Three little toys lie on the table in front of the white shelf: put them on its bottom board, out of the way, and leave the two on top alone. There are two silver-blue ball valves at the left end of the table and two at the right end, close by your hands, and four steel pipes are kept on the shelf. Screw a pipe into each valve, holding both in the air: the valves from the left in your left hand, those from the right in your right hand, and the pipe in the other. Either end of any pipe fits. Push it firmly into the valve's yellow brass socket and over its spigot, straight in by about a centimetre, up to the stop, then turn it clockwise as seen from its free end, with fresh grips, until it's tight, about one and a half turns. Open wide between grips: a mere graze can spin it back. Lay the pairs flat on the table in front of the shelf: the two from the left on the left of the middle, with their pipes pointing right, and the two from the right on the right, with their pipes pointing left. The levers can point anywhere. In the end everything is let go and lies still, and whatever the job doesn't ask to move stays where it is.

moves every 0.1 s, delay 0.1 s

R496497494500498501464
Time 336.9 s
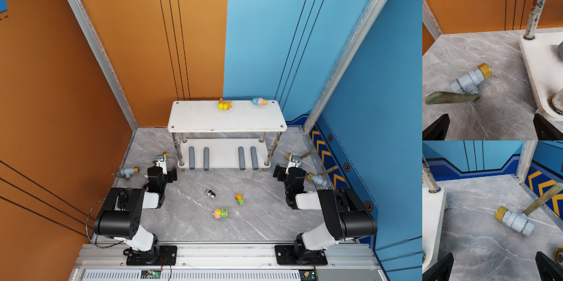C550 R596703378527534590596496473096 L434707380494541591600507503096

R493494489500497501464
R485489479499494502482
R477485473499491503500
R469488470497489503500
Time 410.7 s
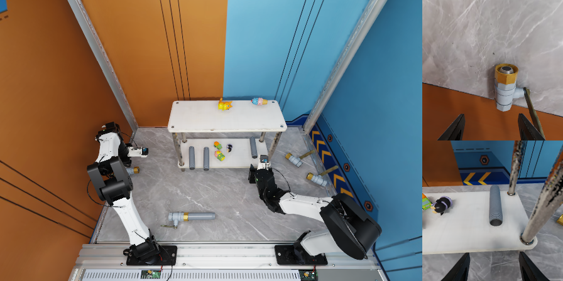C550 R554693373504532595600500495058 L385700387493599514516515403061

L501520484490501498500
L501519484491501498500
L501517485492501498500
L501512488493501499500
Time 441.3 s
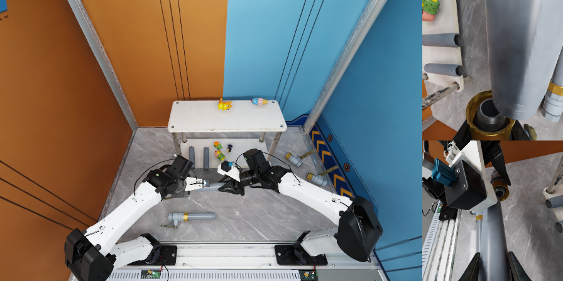C550 R505675336413549500509515598033 L466683345514589543503543410041

R493496511503503501490
R495496507502502501490
R498497504
R499499502
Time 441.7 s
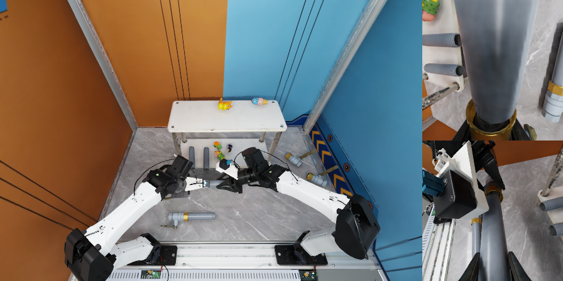C550 R504674338413548504511513599033 L466683345514589543503543410041

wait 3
L500499500
L501497500501501499490
L501497500
L501497500
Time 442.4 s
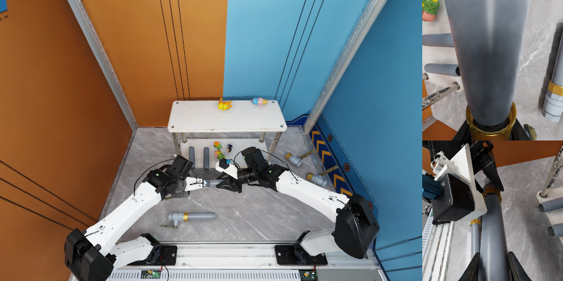C550 R504674339412548504511513599033 L466682345514589543503543410041

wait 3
L502500500
L503500500
L504500500500502500490
L505499500
L506499500501502500490
L506499501
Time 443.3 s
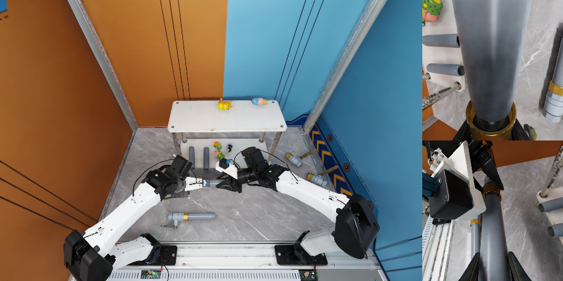C550 R504674339412548504511513599033 L467682345514589544503544410041

L507499501501503499490
L507499501501503499490
L507499501
L507499501
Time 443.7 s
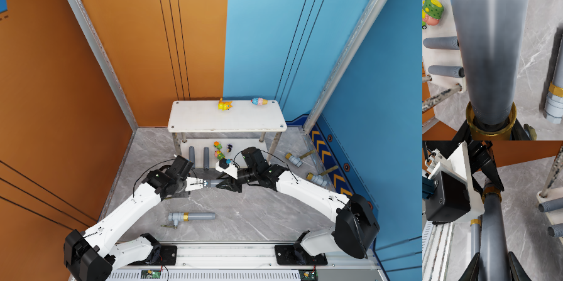C550 R504674339412548504511513599033 L468682345515588544502545410041

R499499499500500499490 L511498500500501499490
R498498498500500498490 L514496500499500499490
R498498498 L514496500
R497497499 L516493501500500496490
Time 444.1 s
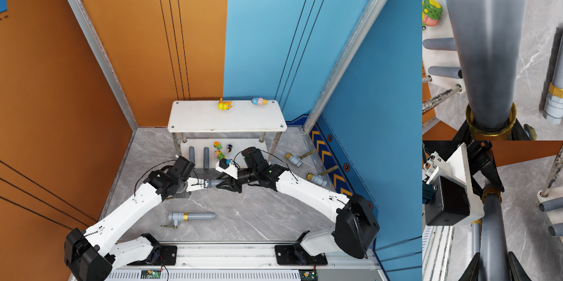C550 R504675338413549503511514598033 L468682344514589543502544410041

R495495499 L517489503501501494490
R494495500 L516488504502502494490
R494495500 L516488504502502494490
R495495500 L516489504502502495490
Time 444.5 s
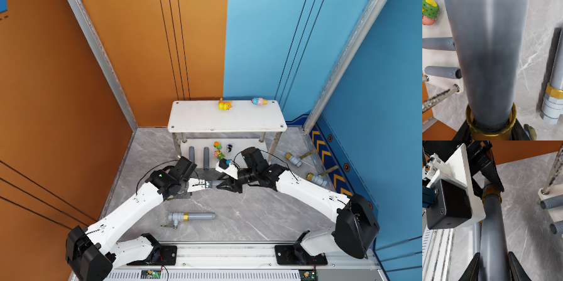C550 R504675338413550503512514598033 L469683344513589543503543410041

R495495500 L516489504502502495490
R496496500 L513490504501502496490
R497496501 L510491504501501497490
R499497502 L507494503501501498490
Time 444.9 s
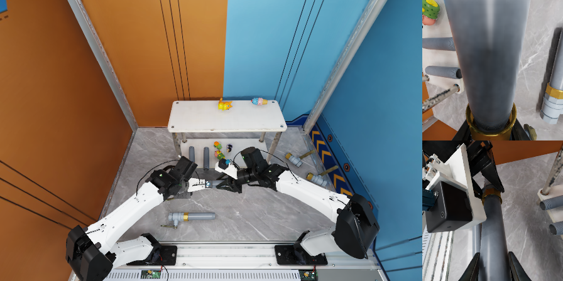C550 R504674338414550504512513598033 L469682344513589543503543410041

R499498501 L505496502501500499490
L505496502
L505496502
L505496502
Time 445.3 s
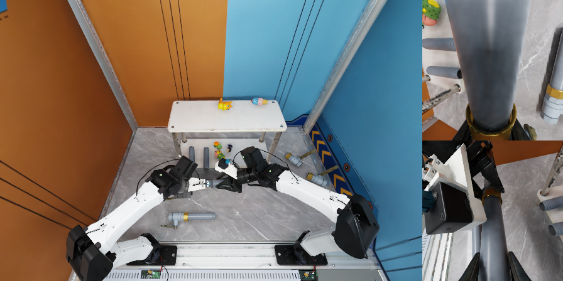C550 R504674338414550504512513598033 L469682344513589544503544410041

L505496502
L505496502
L504496502
L504497502
L504497502
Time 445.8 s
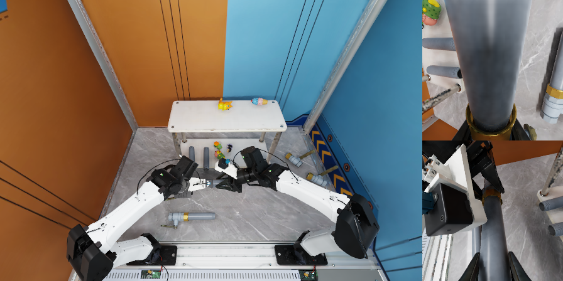C550 R503674338413550504512513598033 L469681344512589544503543410041

L504498502
L504498502
L504498502
L504498502
L504498502
L504498501
L503498501
L503498501
L503498501
L503498501
L503498501
L503498501
L503498501
R499500500492502500490 L504497502509499497490
R499500499483503501490 L505496503517498496490
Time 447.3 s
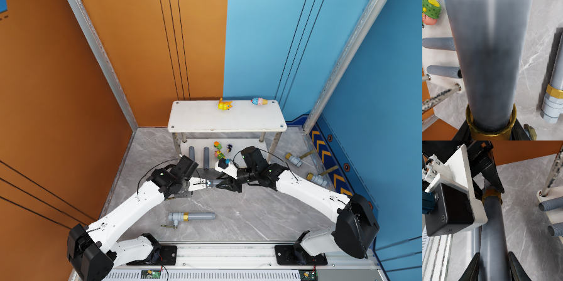C550 R504674339413550504512513599033 L469681345511589544503544410041

R499500498476504501490 L505496503524497495490
R498501497471505501490 L505497502526496495490
R499501498470507501490 L506496505527496495490
R500500500470507501490 L506495507528495495490
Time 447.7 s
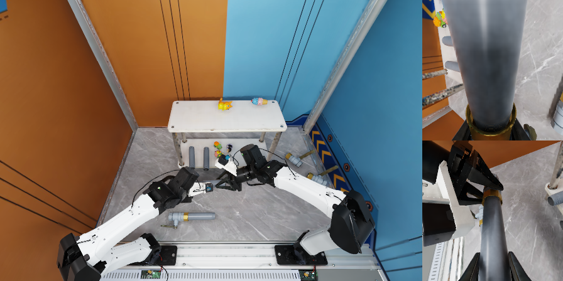C550 R503674337413549495514536592033 L469681344511575565507564424041

R500499501470508501490 L506494508529495495490
R499498502470508501490 L505493508530494496490
R498497501471508501490 L503491508530494496490
R498496502471508501490 L502490508531493497490
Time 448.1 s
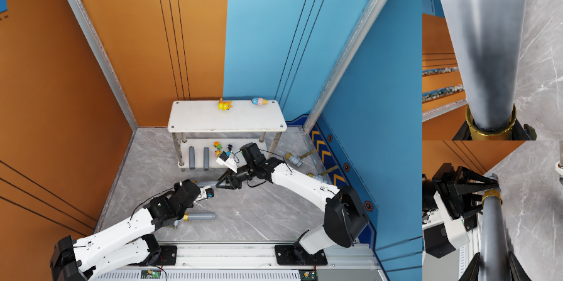C550 R504674337412545487519560577033 L469681345509555583511582444041

R498494502471507501490 L501489508531493497490
R498493501470507502490 L499488507532493498490
R497493501478505502490 L499488505523495498490
R497493500486503502490 L499489504515496499490
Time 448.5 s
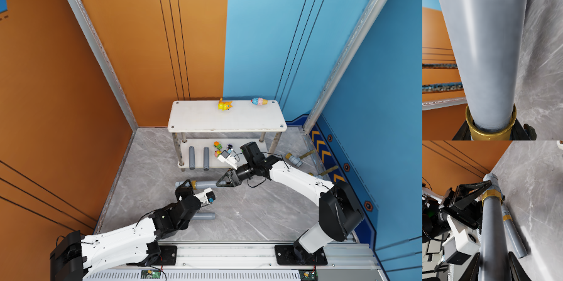C550 R504674337411541481524578557033 L470680345506530595516594469041

R497494500493502502490 L499490503508497500490
R497497498496501501490 L499495501505499500490
R497500497496500499529
R498502496497500499529 L501501499
